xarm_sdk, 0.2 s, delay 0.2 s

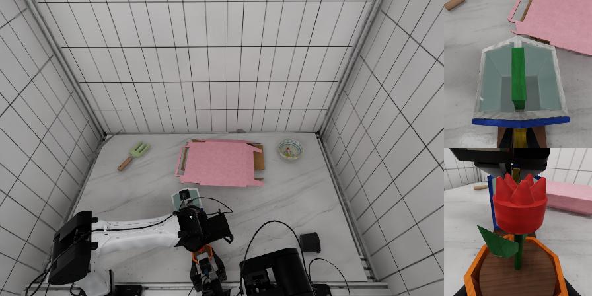R 111 7 70, 93 33 -15, 34 -94 5, 62. L 217 51 139, 67 22 -71, 30 -95 -1, 11. Camera -130 -64 898, 66 1 -75, 0 -100 -1
right.set_servo_cartesian([111.1, 7.4, 69.7, 160.8, -81.1, 39.0])
right.set_gripper_position(569)
left.set_servo_cartesian([216.7, 51.4, 138.8, -179.3, -45.0, 17.2])
left.set_gripper_position(97)

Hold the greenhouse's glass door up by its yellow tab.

right.set_servo_cartesian([111.0, 7.6, 69.9, 161.3, -81.1, 38.5])
right.set_gripper_position(197)
left.set_servo_cartesian([216.2, 50.1, 181.6, -181.5, -45.0, 18.8])
left.set_gripper_position(47)
